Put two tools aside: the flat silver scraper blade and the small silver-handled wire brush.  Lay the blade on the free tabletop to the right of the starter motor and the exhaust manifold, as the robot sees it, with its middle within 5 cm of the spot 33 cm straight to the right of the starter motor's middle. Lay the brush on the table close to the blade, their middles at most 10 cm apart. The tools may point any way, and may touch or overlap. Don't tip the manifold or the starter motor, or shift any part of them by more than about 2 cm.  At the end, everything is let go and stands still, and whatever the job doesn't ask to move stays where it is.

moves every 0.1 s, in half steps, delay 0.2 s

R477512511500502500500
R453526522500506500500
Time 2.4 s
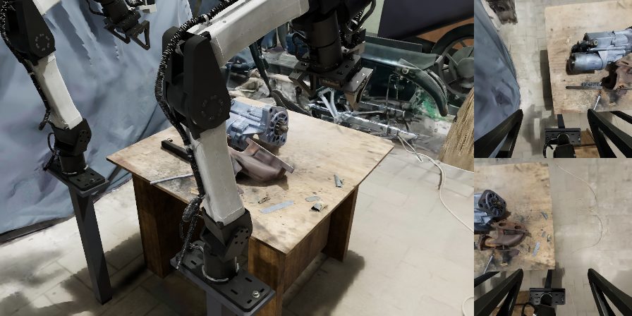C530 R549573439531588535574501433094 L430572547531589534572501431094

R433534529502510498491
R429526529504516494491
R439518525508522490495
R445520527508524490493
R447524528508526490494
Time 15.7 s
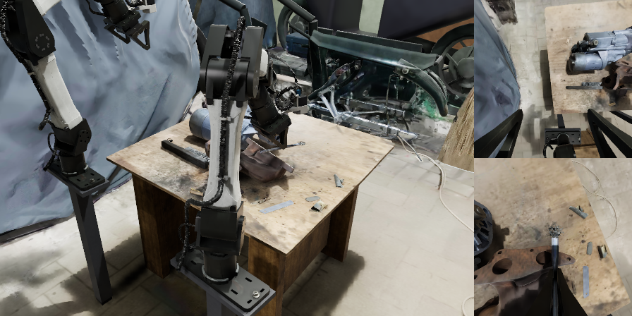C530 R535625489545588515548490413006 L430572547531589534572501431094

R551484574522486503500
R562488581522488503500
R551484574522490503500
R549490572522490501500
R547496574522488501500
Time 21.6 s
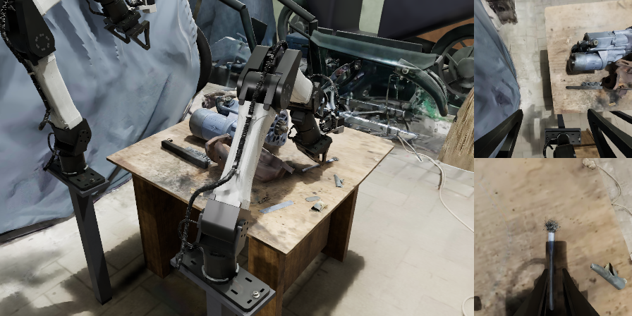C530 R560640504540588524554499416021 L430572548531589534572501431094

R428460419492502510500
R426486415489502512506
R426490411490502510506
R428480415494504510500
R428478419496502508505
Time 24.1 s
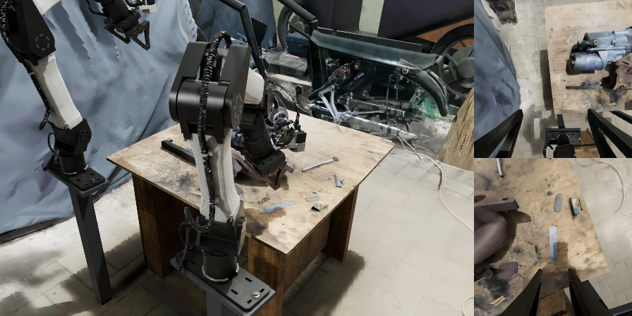C530 R521631452530595513547497412037 L430572548531589534572501431094

R492508500
R490508498
R490508498
R492506498
R496504502
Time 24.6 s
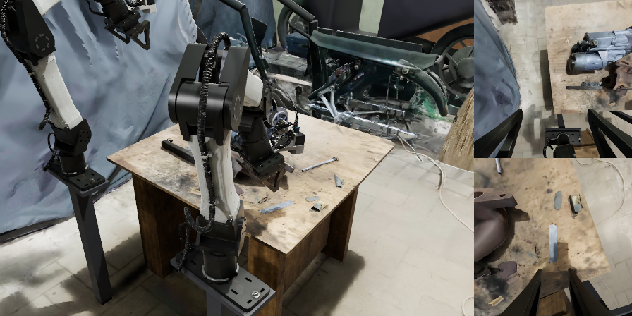C530 R520632451530594514547498412037 L430572548531589534572501431094

R496502504
R496502502
R496502500
R496502498
hold
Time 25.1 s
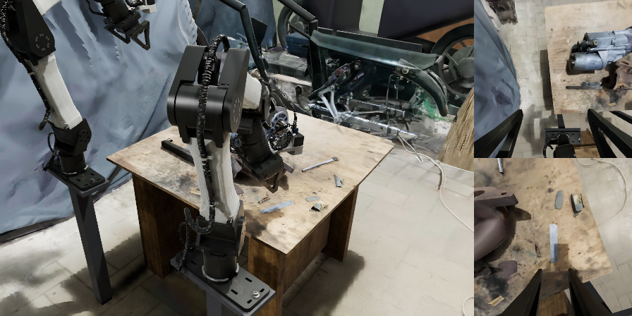C530 R520632452530594516547500412037 L430572548531589534572501431094

hold
hold
hold
R508528506
R515550513
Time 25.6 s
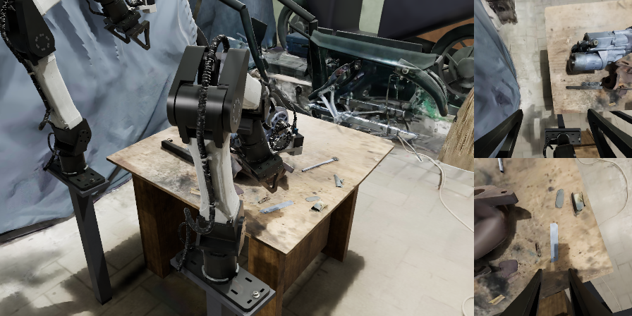C530 R520632452530594516548500412037 L430572548531589534572501431094

R517550513
R521550517
R527542519
R527542517
R520534511
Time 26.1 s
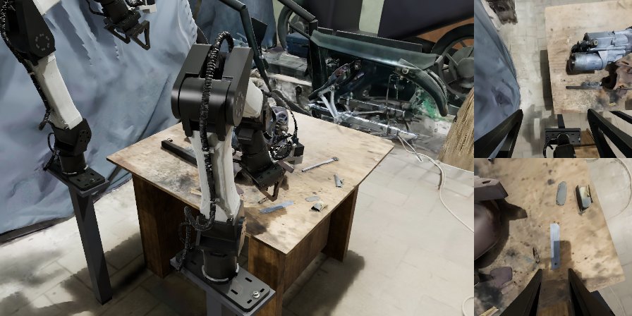C530 R521640453529594516547501411037 L430572548531589534572501431094

R516528511
R516526509
R514530505
R514530501496496500500
R512526501496496500500
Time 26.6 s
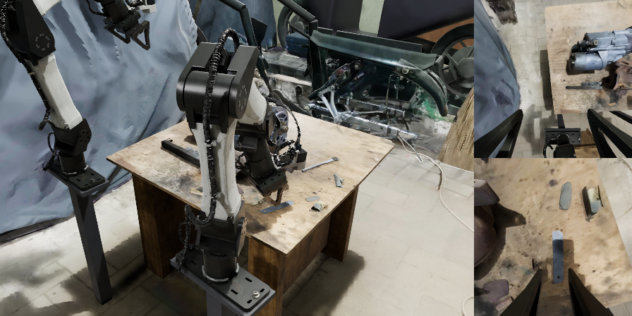C530 R523645455529594517547502412037 L430572548531589534572501431094

R512524501
R510526500
R508526498
R508522496494498500500
R508516496
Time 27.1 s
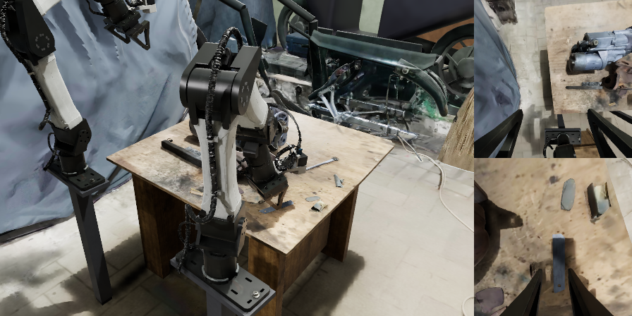C530 R524648456529594518547502412037 L430572548531589534572501431094

R508512496
R508512496
R508512494494498500495
R508510494496498500495
R506510496496498500490
